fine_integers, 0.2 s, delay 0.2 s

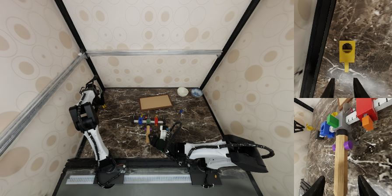R 164 22 92, 64 53 -56, -1 -72 -69, 52. L 457 480 81, 23 9 -97, 29 -96 -2, 31. Camera -55 64 799, 63 -1 -77, -1 -100 0
16418,2218,9241,-22583,3360,-8119,5179,45695,47960,8074,-30322,-4441,-3812,3123

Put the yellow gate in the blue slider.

16419,2218,9241,-22594,3370,-8112,5184,45940,47579,7427,-30582,-4296,-3872,3000
